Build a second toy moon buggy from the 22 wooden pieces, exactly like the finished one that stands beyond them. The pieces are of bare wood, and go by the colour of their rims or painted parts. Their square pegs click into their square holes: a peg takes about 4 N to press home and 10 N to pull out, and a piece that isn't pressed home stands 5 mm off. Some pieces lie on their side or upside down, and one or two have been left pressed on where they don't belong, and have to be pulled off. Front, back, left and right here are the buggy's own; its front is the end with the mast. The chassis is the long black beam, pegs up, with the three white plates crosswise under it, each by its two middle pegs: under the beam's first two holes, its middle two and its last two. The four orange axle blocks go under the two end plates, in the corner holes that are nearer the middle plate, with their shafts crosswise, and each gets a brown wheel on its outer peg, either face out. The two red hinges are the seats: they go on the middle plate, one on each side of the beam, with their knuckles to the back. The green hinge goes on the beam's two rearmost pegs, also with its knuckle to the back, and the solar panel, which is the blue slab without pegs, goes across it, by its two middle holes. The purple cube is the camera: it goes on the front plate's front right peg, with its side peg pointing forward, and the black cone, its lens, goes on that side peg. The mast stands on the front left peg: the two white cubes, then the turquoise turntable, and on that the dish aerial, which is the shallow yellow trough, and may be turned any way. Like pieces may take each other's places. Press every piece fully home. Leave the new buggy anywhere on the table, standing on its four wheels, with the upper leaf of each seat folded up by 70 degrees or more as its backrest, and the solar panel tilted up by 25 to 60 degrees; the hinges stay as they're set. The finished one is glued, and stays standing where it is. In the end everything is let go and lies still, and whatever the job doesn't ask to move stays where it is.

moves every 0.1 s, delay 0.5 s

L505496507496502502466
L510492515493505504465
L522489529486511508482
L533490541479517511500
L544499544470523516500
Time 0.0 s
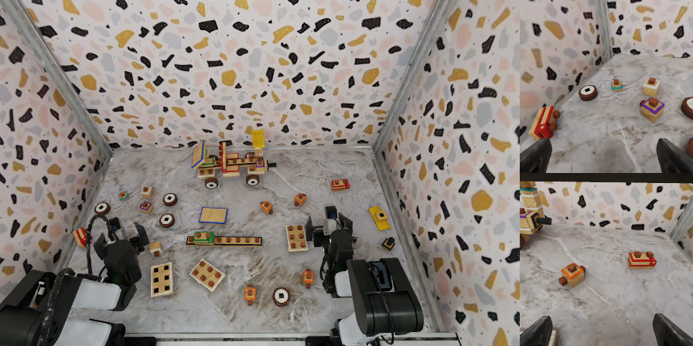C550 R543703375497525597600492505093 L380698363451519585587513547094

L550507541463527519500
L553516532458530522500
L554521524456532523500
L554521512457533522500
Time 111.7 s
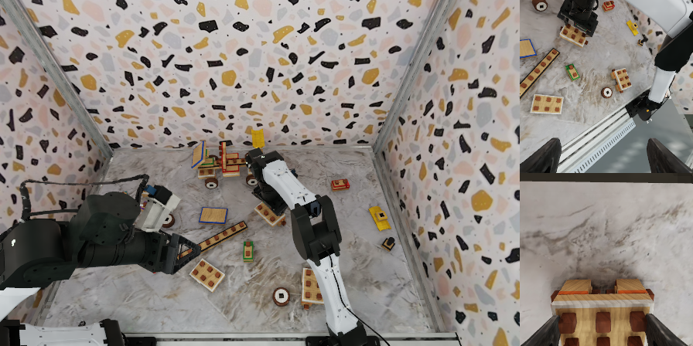C550 R502711389511599509567499426077 L456634317562571535577455455077

R499497501
R499497501
R499497501
R499497501
R499497501
R499497501
R500499501
R500502500
R499502499
R499502499
R499502498499500500514
R500502498499500500513
R499502498499500500512
R499502499
R499502499
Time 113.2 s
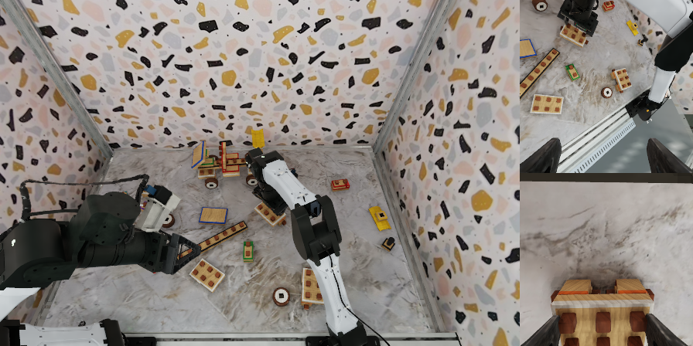C550 R502711389512599509567499426077 L456634317562571535577455455077

R499502499
R498492498
R496481498
R492462496501498501500
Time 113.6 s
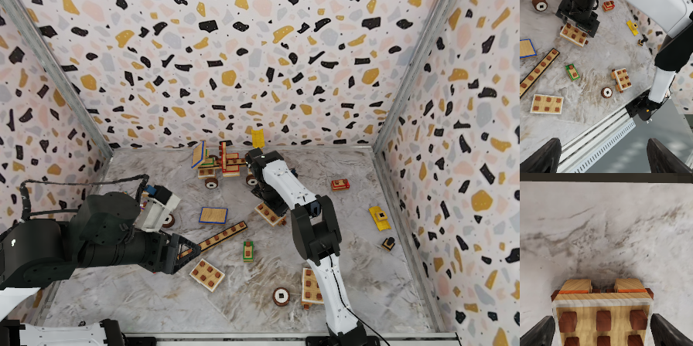C550 R502710389512599509567499426088 L456634317562571535577455455077

R489449494503495502500
R473463483501480501500
R458477474500466499500
R445489467500455498500
R439489466502450499500
R441489466504448500474
R443489467504448501474
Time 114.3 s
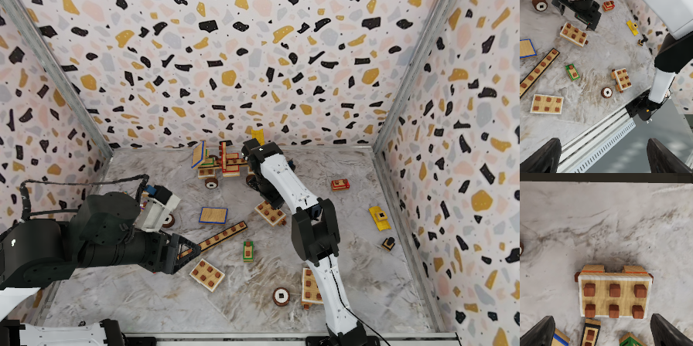C550 R497697390508598516571505430088 L456634317562571535577455455077

R446490467505449502487
R446491466505450502500
R454494468505455502500
R459494471505460503500
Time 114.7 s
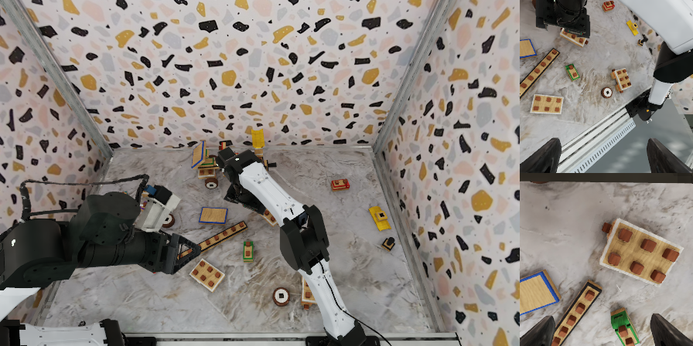C550 R478698378505598517595500470076 L456634317562571535577455455077

R469495478504468504500
R474495483504474504500
R482501491503482505500
R487508494502488505500
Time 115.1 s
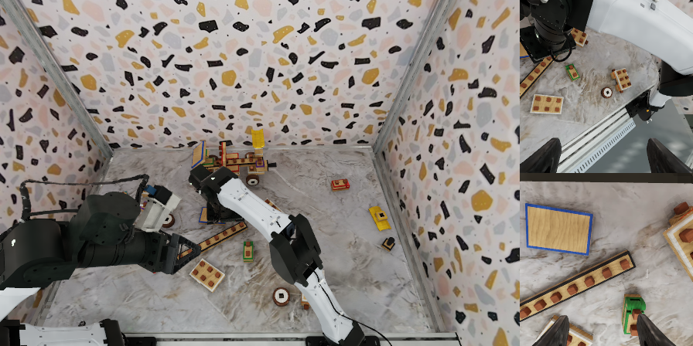C550 R462698366498598520598498519063 L456634317562571535577455455077

R491511498502493505500
R491510502502495506500
R491500503502496507500
R491493502502497507500
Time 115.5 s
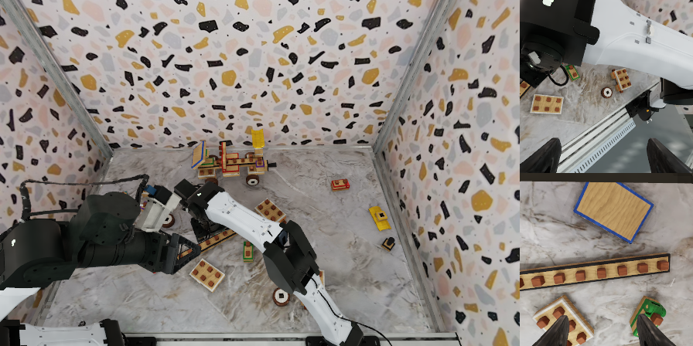C550 R454701360493597521589496545063 L456634317562571535577455455077

R492489501502498506500
R494489500501498506500
R495489499500498505500
R496489499500498505500
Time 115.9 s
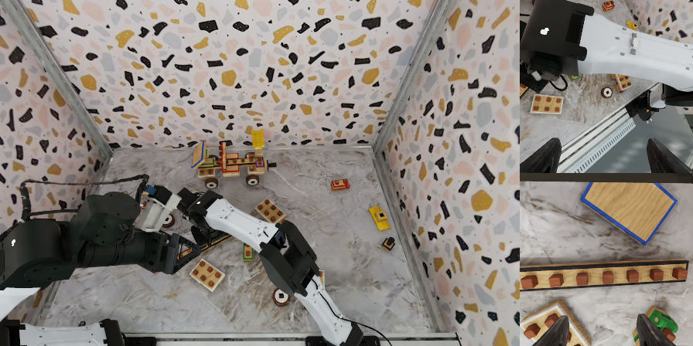C550 R454708359493598521587495549063 L456634317562571535577455455077

R497490499500498504500
R498493500501499503500
R499497500
hold
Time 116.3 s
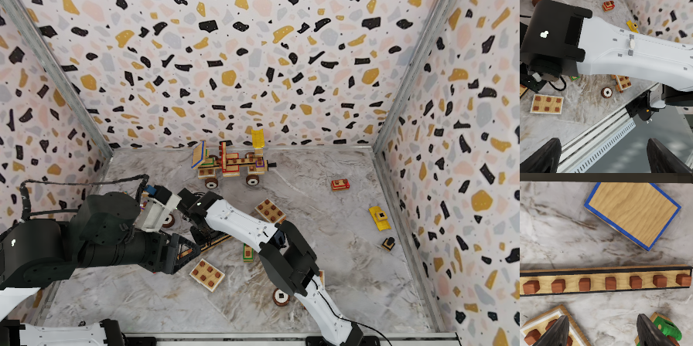C550 R453708359491597522587497550063 L456634317562571535577455455077

R500502500
R501503500
R500507502
R499512504
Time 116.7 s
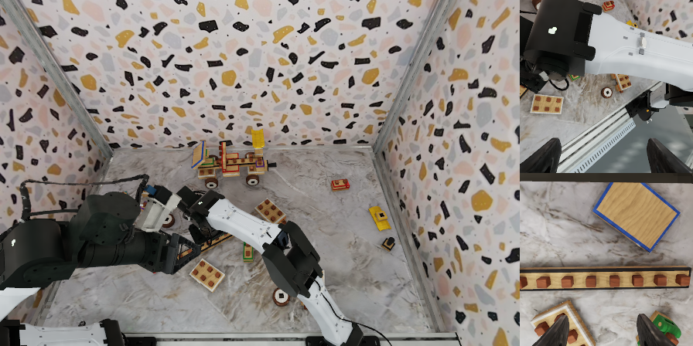C550 R452705359487597523586499551063 L456634317562571535577455455077

R497519507
R495527508
R495532508
R496536508
R499537507498500498500
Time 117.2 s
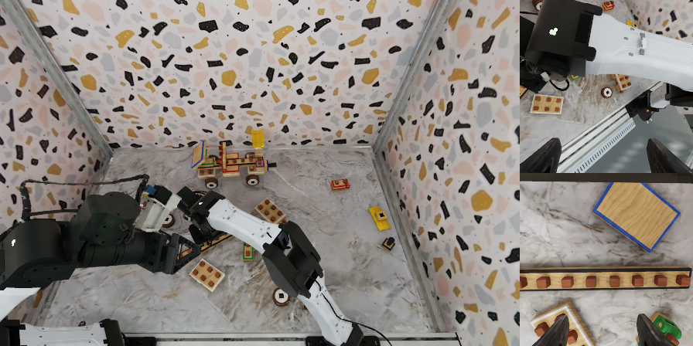C550 R452705359487596523586500551063 L456634317562571535577455455077

R500535507498501498500
R500529506
R499525506
R501522504498501497500
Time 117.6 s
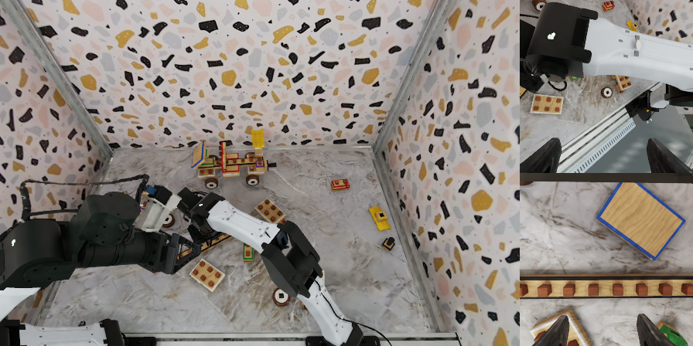C550 R450709361485596524586500552063 L456634317562571535577455455077

R502521503498501497500
R503520502498501497500
R503519502498501497500
R503519502498501497500
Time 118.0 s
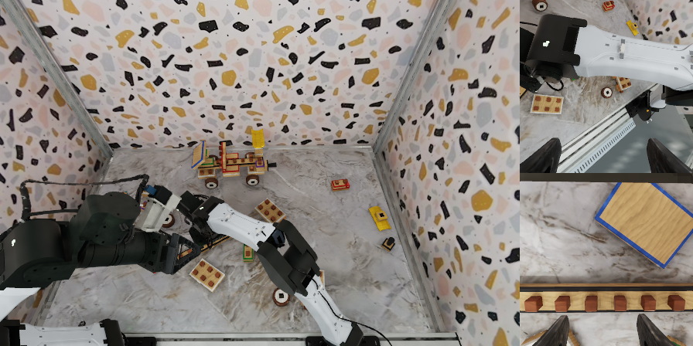C550 R449713362484596525586501552063 L456634317562571535577455455077

R503518502498501497500
R503516502498501497500
R503510501498500498490
R501503501499500499490
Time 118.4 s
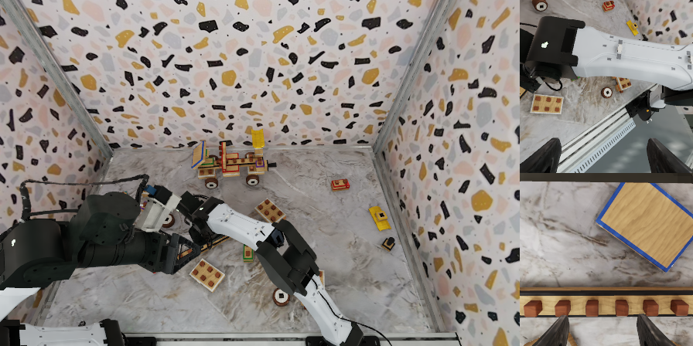C550 R449714362484596525586501552063 L456634317562571535577455455077

R500498500500500500494
R499497500
R499498500
R499498500
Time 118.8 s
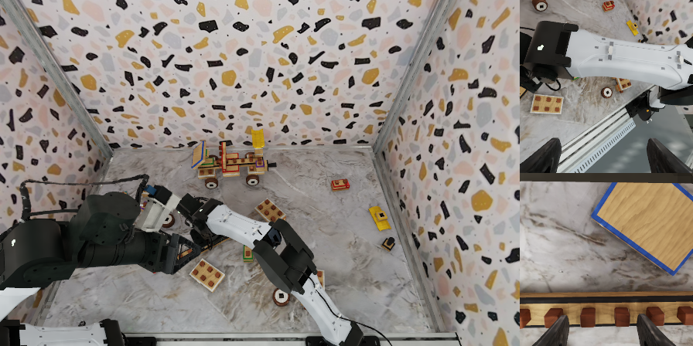C550 R450719362487597523586500551059 L456634317562571535577455455077

R499498499500500500460
R499498500500500500460
R499498500500500500460
R499497500500500500460
R498498501501500500460
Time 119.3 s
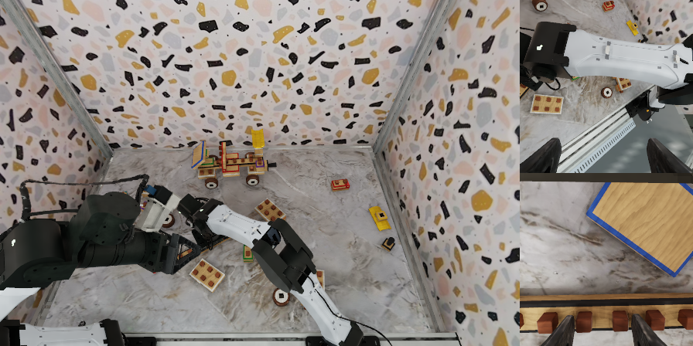C550 R450719363487597523586499551053 L456634317562571535577455455077

R498498501
hold
hold
hold
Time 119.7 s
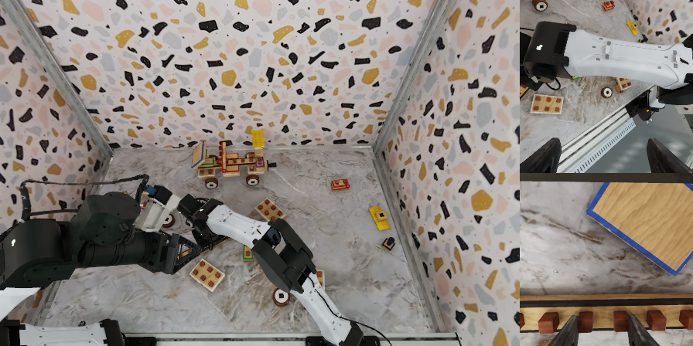C550 R450719362487597522586500551045 L456634317562571535577455455077

R500490501 L500490501503500495500
R500480501 L501480501505500491500
R499462495500497500490 L502466501509501485500
R499449487500494500490 L502456500511501481500
R499453462500484500490 L502457501511501482500
R498459437500474499490 L502463501510501485500
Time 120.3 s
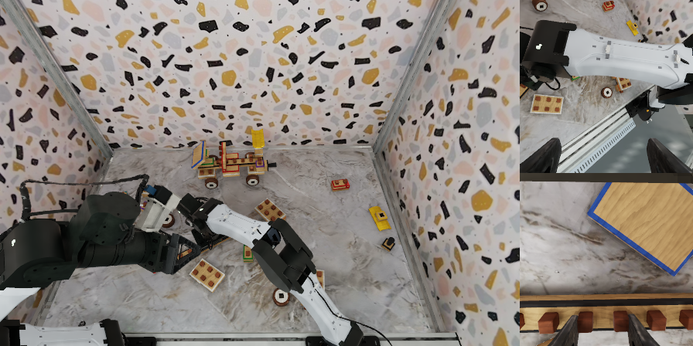C550 R450718363487597522586500551045 L456634317562571535577455455077

R499469426500470500490 L502474502506501490500
R500475430500470502490 L503482502504501494500
R502486449500476503490 L502487502503501495500
R503495463501481504490 L502488501503501496500
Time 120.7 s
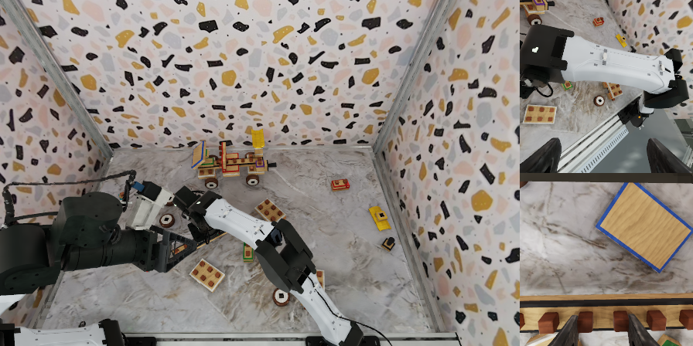C550 R448708362486596523584500554045 L455625316571559540570449451077

R501508479501488504490 L502490501503501497500
R500518487501492504490 L502491501503501497500
R497517493502495505490 L501491501502500497500
R496513495502496506490 L501493501
